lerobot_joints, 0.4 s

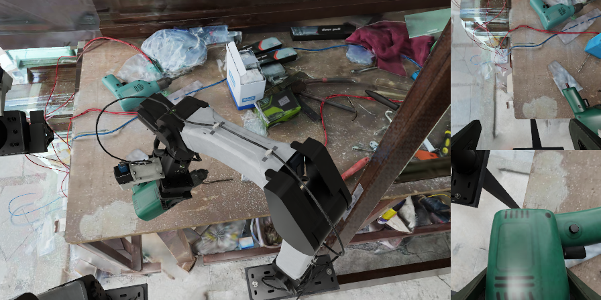R joints 39 97 77 -64 -26 -59, 206 47 128, -20 41 -89, 97 21 -12, 71. L joints 13 76 99 -85 7 12, 270 261 309, 49 -1 -87, -2 -100 0, 92. Camera -72 -53 774, 49 -7 -87, -15 -99 0
{"right_j1.pos": 39.5, "right_j2.pos": 96.6, "right_j3.pos": 77.5, "right_j4.pos": -63.8, "right_j5.pos": -26.2, "right_j6.pos": -59.2, "right_grip.pos": 77, "left_j1.pos": 12.6, "left_j2.pos": 75.9, "left_j3.pos": 99.1, "left_j4.pos": -84.6, "left_j5.pos": 6.7, "left_j6.pos": 12.3, "left_grip.pos": 100}

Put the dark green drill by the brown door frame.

{"right_j1.pos": 36.0, "right_j2.pos": 86.5, "right_j3.pos": 76.9, "right_j4.pos": -63.2, "right_j5.pos": -25.5, "right_j6.pos": -51.8, "right_grip.pos": 32, "left_j1.pos": 12.6, "left_j2.pos": 75.9, "left_j3.pos": 99.1, "left_j4.pos": -84.6, "left_j5.pos": 6.7, "left_j6.pos": 12.3, "left_grip.pos": 100}
